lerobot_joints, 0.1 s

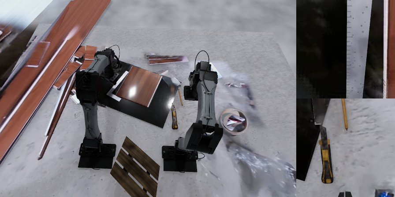R joints -10 79 78 -80 -2 -10, 252 -267 201, 16 0 -99, 1 -100 0, 3. L joints -3 128 106 -67 0 25, 436 205 56, 2 0 -100, -47 -88 -1, 47. Camera -168 -41 943, 48 0 -88, 3 -100 2
{"right_j1.pos": -9.5, "right_j2.pos": 79.0, "right_j3.pos": 77.7, "right_j4.pos": -79.6, "right_j5.pos": -1.6, "right_j6.pos": -9.9, "right_grip.pos": 4, "left_j1.pos": -3.2, "left_j2.pos": 127.8, "left_j3.pos": 105.9, "left_j4.pos": -67.0, "left_j5.pos": -0.1, "left_j6.pos": 24.9, "left_grip.pos": 51}

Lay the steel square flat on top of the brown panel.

{"right_j1.pos": -9.5, "right_j2.pos": 79.0, "right_j3.pos": 77.7, "right_j4.pos": -79.6, "right_j5.pos": -1.6, "right_j6.pos": -9.9, "right_grip.pos": 4, "left_j1.pos": -4.3, "left_j2.pos": 129.8, "left_j3.pos": 103.5, "left_j4.pos": -65.2, "left_j5.pos": -0.2, "left_j6.pos": 23.8, "left_grip.pos": 52}
